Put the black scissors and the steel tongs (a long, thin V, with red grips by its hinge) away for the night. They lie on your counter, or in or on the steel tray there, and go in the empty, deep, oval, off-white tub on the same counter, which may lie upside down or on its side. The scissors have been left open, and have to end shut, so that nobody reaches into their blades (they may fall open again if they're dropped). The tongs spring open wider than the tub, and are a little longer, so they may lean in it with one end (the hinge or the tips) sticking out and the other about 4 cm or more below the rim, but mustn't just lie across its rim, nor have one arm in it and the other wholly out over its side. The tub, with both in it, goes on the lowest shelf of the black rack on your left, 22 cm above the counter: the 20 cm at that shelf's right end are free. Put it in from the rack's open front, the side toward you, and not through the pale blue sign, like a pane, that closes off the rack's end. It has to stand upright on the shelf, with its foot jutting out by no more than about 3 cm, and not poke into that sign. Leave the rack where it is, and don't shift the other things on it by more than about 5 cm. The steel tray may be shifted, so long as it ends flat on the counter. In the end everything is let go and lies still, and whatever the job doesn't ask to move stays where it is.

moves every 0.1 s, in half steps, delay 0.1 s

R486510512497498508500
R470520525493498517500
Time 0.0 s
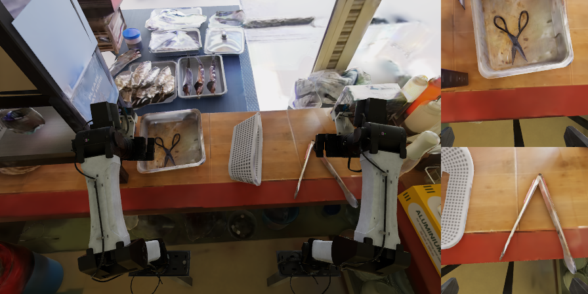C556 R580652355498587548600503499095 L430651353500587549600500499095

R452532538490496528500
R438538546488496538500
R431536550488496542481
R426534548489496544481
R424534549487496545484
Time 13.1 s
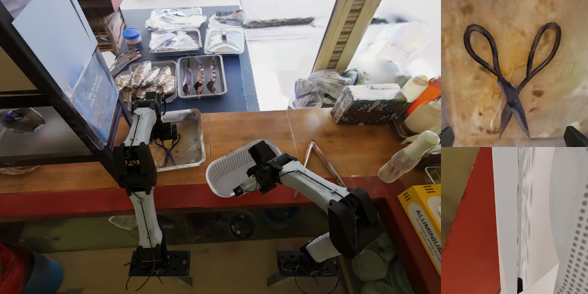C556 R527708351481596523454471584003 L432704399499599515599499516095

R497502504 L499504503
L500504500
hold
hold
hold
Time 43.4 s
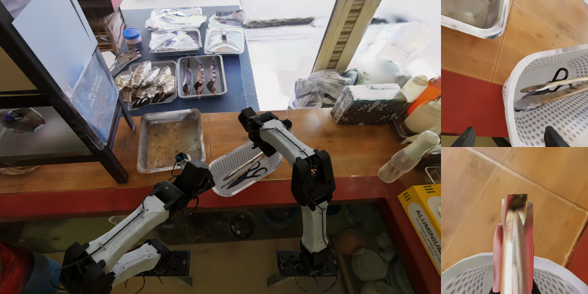C556 R547697385545585527552500414027 L480690348523576560586455525060

R493470495500500500522 L508516519501500497493
R486444491499500498506 L511520521503500496493
R485440490 L508516520
R499438498 L510518524
R520448499495500498500 L512518528
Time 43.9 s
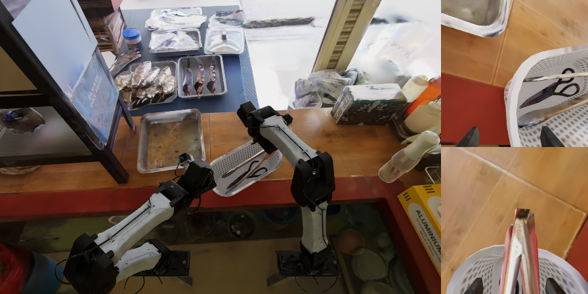C556 R546689386544585530552503415054 L481695350522577560586456525054

R540446513 L514524531502500495493
R555452523495498498500 L514526531502500495493
R562460528494496497500 L515524533502500495492
R555472528492492497500 L516520530503500494495
R533488521490490498500 L513514525503502494500
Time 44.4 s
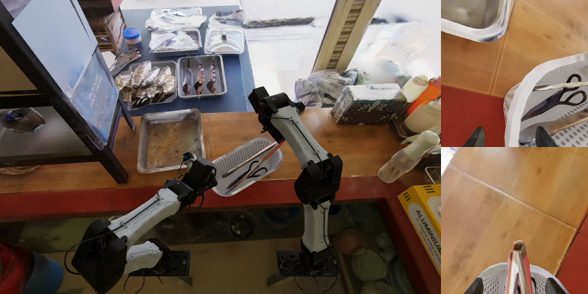C556 R554675390544584533550508414054 L483701355521577560586457526044

R524498519489490497500 L510506519503502494500
R519506519488490499500 L508502516502502495500
R517508523488492499500 L508502511
R514510522489492501500 L506502508
R510516519489494501500 L506500508
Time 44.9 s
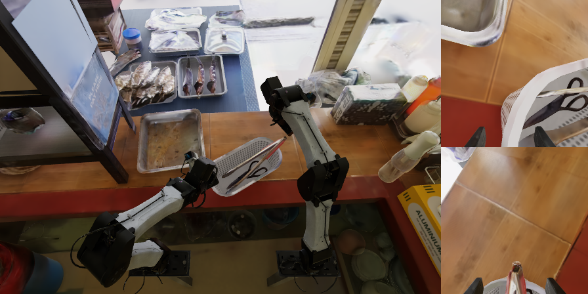C556 R561668393544583535552508415054 L484703357522577560586456525043

R502522512488494502500 L504500507
R498524514488494504500 L505502509
R499524516490494503500 L505504509
R502522517490494503500 L505506509
R503520519490494503500 L505504509
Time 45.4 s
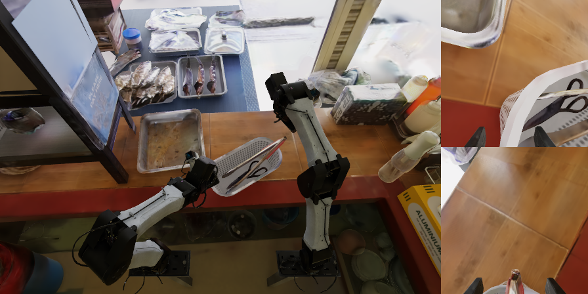C556 R564666394545583534552507415054 L485704358522576561586456524043

R499522519491494505500 L504504507
R495526516491496505500 L504502507
R490532512488496504500 L503502505
R489532513491496505500 L502502504
R489532513491496505500
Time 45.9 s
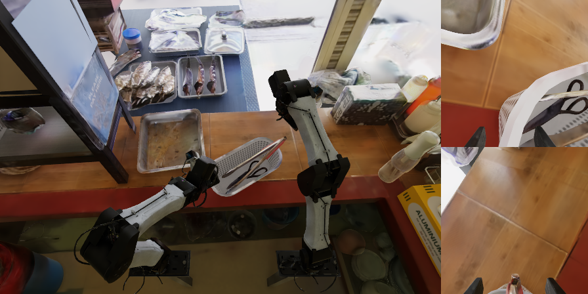C556 R566664395545582535552507415054 L485704359522576561586456524043

R488532511491496505500
R490530512491496505500
R493520508495496503500
R497504504
R500494500
